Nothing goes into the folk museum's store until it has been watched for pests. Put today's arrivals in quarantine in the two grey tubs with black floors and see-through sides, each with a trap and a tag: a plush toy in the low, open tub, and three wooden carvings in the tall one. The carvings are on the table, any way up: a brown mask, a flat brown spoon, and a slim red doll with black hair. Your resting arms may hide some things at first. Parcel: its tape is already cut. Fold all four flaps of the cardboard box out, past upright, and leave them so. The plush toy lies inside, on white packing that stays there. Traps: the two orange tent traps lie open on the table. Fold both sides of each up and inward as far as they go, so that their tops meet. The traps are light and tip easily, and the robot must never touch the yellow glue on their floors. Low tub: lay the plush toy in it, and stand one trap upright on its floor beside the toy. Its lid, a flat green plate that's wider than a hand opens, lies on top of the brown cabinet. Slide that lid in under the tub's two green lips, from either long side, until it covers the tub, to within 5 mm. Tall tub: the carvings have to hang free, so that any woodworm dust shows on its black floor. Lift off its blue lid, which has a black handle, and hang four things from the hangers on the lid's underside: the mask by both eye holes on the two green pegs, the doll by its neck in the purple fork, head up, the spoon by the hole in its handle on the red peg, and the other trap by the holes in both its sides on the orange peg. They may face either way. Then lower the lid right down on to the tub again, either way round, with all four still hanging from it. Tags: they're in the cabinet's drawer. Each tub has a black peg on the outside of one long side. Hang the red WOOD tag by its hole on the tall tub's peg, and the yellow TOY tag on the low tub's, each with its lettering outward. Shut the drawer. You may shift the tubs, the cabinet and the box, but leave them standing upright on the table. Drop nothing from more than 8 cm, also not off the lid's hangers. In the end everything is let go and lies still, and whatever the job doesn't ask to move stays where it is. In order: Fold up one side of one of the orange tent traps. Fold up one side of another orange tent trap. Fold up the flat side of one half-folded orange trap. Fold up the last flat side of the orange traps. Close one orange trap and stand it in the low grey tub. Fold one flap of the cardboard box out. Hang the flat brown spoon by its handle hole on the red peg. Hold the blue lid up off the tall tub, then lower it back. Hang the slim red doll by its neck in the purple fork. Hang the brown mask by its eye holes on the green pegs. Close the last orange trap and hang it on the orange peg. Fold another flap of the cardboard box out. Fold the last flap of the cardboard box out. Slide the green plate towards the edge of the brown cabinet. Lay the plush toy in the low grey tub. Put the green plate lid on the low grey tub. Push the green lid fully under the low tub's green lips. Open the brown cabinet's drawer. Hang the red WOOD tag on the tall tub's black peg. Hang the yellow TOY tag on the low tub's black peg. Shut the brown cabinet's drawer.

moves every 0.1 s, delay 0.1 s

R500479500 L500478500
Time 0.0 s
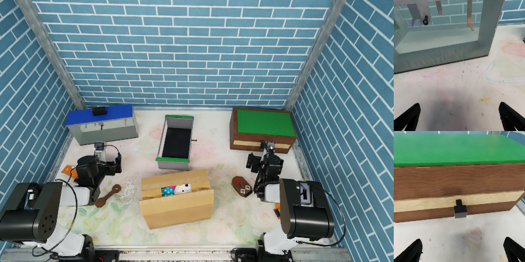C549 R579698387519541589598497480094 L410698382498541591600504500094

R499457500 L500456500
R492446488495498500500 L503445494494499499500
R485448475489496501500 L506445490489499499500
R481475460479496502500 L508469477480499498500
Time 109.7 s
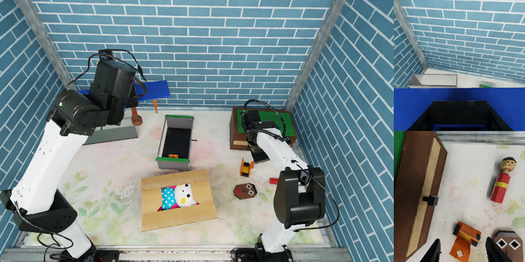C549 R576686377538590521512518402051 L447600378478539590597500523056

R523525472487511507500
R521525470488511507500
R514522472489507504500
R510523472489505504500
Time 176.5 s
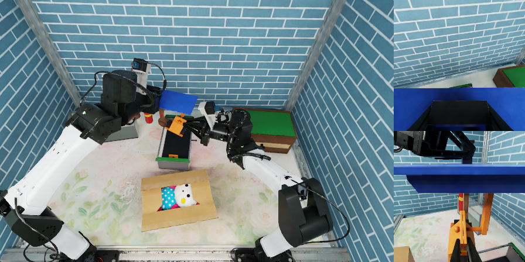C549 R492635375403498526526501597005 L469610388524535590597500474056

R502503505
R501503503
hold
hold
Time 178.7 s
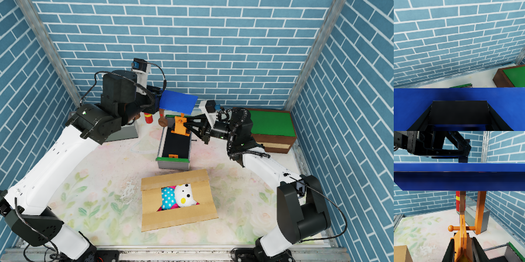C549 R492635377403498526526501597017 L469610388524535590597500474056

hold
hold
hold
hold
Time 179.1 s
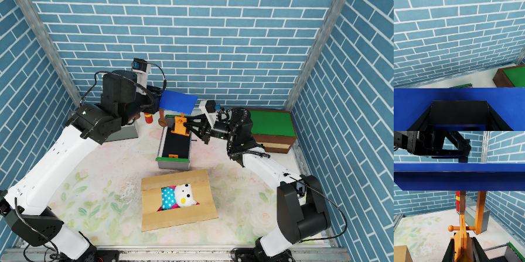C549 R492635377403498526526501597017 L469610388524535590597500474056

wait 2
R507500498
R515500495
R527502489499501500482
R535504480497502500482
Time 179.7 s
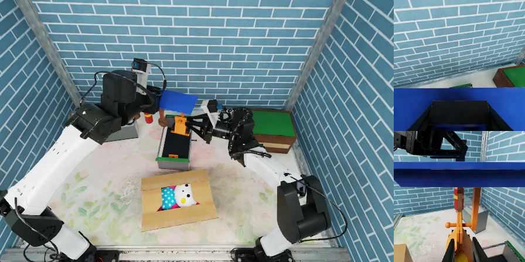C549 R496637378404499527527502596005 L469610388524535590597500474056

R530501478498501500495
R512505470493503498500 L489502508501498500490
R496514464487505496500 L479504517501495500490
R491521467484506495500 L477504518501494500490
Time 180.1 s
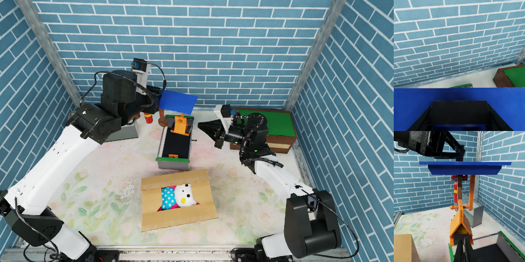C549 R503636370404500530530503595000 L467612389523536591597500476056

R491526469480509493500 L473501519502494500490
R493531472477512491500 L473501520502494500490
R495532477478511491500 L480502517502496500490
R497533475477512490500 L476503519501495501490
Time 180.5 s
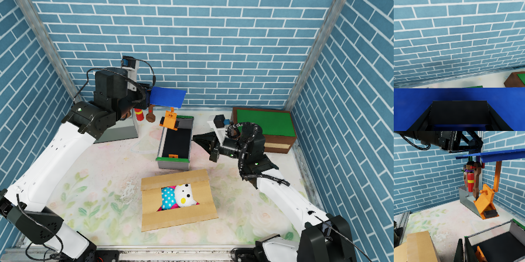C549 R499639360406508533534513593000 L458612394515536592599500484056

R499535474475514489500 L474505522501495501490
R500533478478512491500 L480505518501496501490
R503533476477513490500 L477509522501496501490
R505535475475515489500 L476513525500495502490
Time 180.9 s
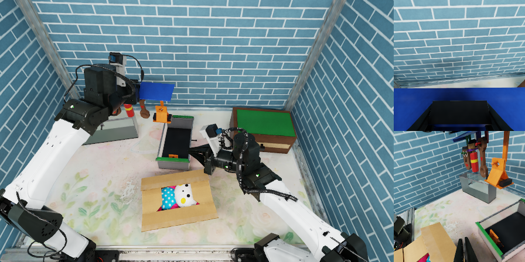C549 R497644352410520538542524587000 L448612399509534594600499491056

R504531478479512491500 L483513522500497502490
R505528474478513491500 L480514524500496502490
R505527471476514491500 L477515526500496501490
R504523475480511492500 L482512522
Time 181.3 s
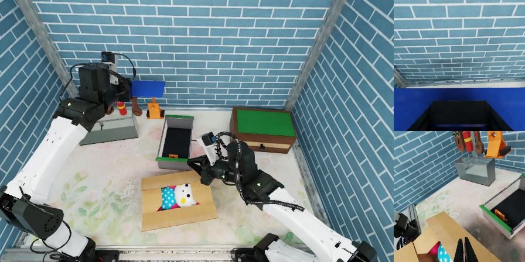C549 R496650344415535540552536578000 L439615404503535594600499497056

R506518472480512492500 L478514524500497501490
R507514470479514492500 L475516525500496502490
R505508474483512494500 L482513521500497502490
R506510476482513493500 L478515522500497502490
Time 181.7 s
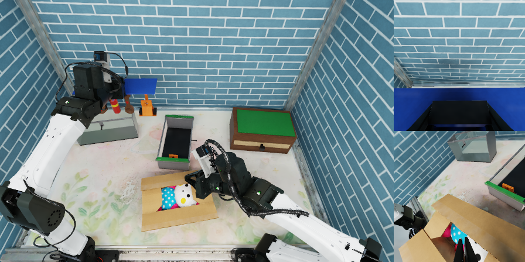C549 R494656333421549536559546567000 L431617409497535594600499503056

R506514480481516491500 L474515523500496502490
R505513484484513492500 L479512520
R500519492484515491500 L475513521500497501490
R498525501483517489500 L472514521500497501490
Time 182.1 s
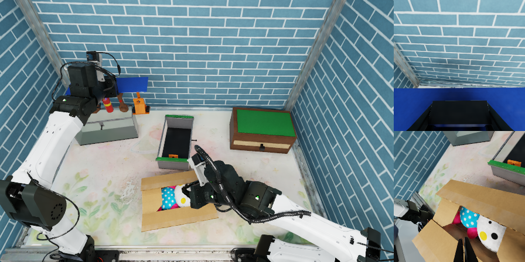C549 R493659326427560533567551554000 L422621414491535593600499509056

R498520503487514491500 L479511518
R501511501492510494500 L474513519501497502490
R507501500497507498500 L472514520501497502490
R505496500499504499500 L479512518
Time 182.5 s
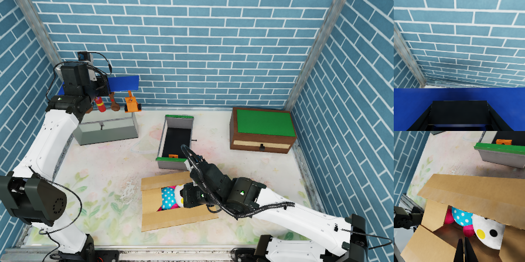C549 R491666326437571532577551539000 L411623418486535593599499515056

R504496500 L478515519500499501490
R504496499 L478516518500499501490
R503497499 L478515518
R503499499 L485512515
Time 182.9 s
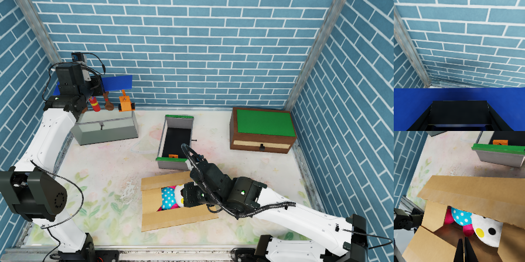C549 R492665326438571533578550537000 L403627421483535592598499519056

R502498500 L489511513500500502490
L492510512
L491510512
L491511512
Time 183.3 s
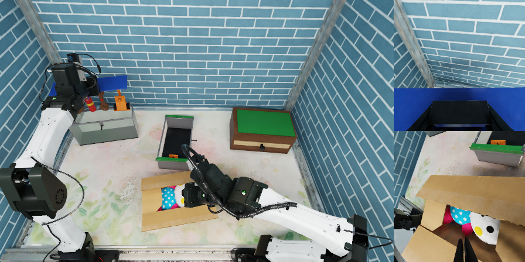C549 R493665326439571534578550537000 L399629423482535592598499520056

L491511512500500501490
L491511511
L493511511
L493510510
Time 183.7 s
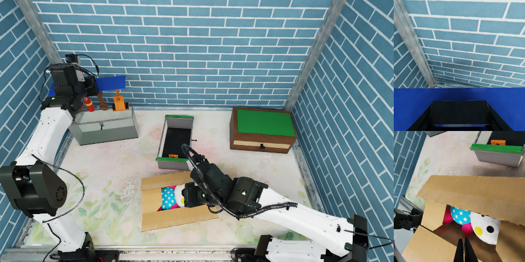C549 R493665326439571534578550537000 L396630424481535592598499521056

L494509509
L496508508
L499508508
L500508508
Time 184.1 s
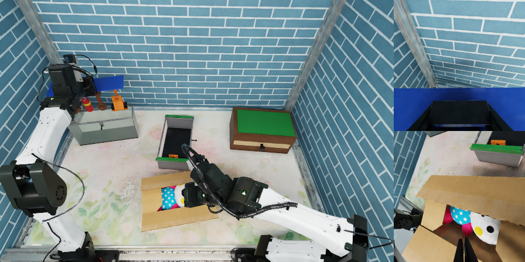C549 R493665326439571534578550537000 L395630425480535592598499521056

L500508508
L500507506
L500504504
hold
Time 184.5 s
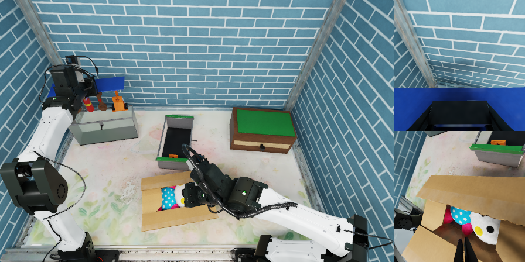C549 R493665326439571534578550537000 L395633427481536591598500520056

L499497500
L499497499
L499498499
hold
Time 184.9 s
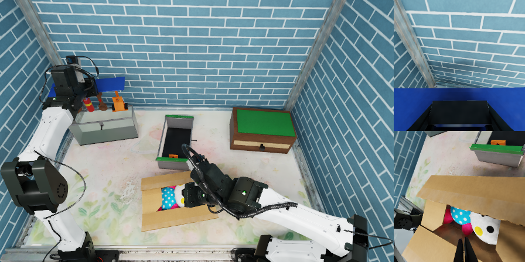C549 R493665326439571534578550537000 L395633427481535592598500520056

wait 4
R496505502 L500506500
R492510504 L500513500
R489515506 L500519500
R487522507 L500519499
R487527507 L500515499
